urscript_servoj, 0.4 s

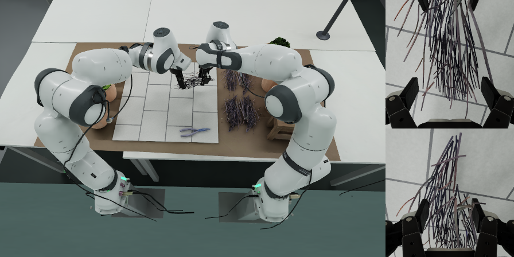R joints 21 18 11 -104 11 126 103, 534 -37 107, -5 20 -98, -97 -22 0, 58. L joints -41 7 3 -117 -11 135 50, 507 64 116, 6 -20 -98, -97 -24 -1, 87. Camera -239 -29 1036, 45 2 -89, 5 -100 0
servoj([0.3582, 0.3225, 0.1855, -1.8104, 0.1889, 2.1906, 1.7910]) # right
rq_move(87) # right
servoj([-0.7226, 0.1298, 0.0558, -2.0493, -0.1965, 2.3499, 0.8798]) # left
rq_move(2) # left

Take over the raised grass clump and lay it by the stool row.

servoj([0.2627, 0.2883, 0.1670, -1.8535, 0.2073, 2.1586, 1.5750]) # right
rq_move(205) # right
servoj([-0.6898, -0.0309, 0.0840, -2.1009, -0.1824, 2.2285, 0.9208]) # left
rq_move(0) # left
